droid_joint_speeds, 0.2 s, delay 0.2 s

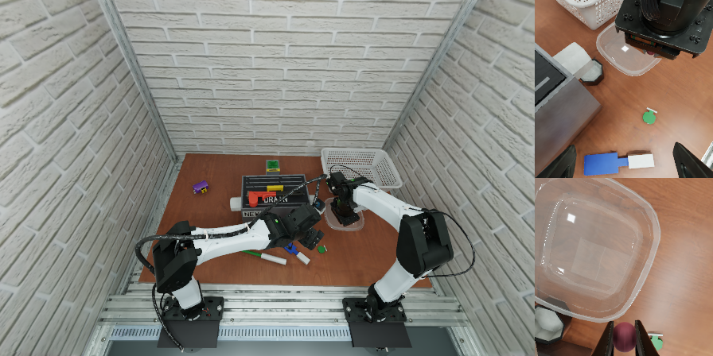R joints 19 96 70 -62 13 88, 298 -244 102, 10 -21 -97, -94 -35 -2, 19. L joints -65 94 71 -23 -12 -13, 224 -87 177, 48 -52 -71, -73 -68 1, 84. Camera -140 71 865, 65 -1 -76, 0 -100 2

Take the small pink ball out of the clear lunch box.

[0.14, -0.34, -0.41, 0.00, 0.02, 0.17, 0.87, 0.00, 0.00, 0.00, 0.00, 0.00, 0.00, 0.11]
